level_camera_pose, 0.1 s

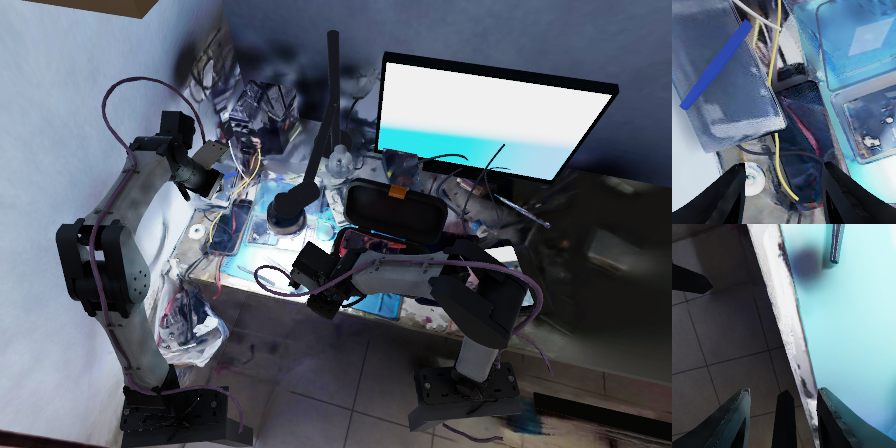R -47 880 335, -27 95 14, 50 1 87, 35. L -312 766 585, 13 92 38, 88 7 -46, 39. Camera 937, -1 85 53, 100 2 0
R488720334473595514550501587035 L422692396513592538588507454039

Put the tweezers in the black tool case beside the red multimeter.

R478725341467591524560501580034 L423699410518591537577510437038
